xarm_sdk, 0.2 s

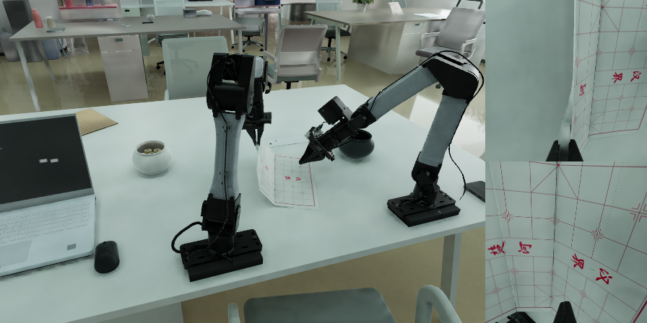R 248 -32 72, 24 66 -72, -19 -69 -70, 0. L 303 111 138, -4 -9 -99, -40 -91 10, 8. Camera -555 434 631, 81 -26 -53, -30 -95 1
right.set_servo_cartesian([247.7, -31.6, 71.8, -135.8, -2.5, -17.6])
right.set_gripper_position(0)
left.set_servo_cartesian([303.1, 111.0, 138.1, 174.2, -0.2, -23.6])
left.set_gripper_position(75)

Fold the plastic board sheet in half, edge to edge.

right.set_servo_cartesian([246.0, -20.3, 62.1, -133.9, -1.0, -21.1])
left.set_servo_cartesian([302.1, 110.9, 136.6, 174.3, 0.3, -23.7])
left.set_gripper_position(0)
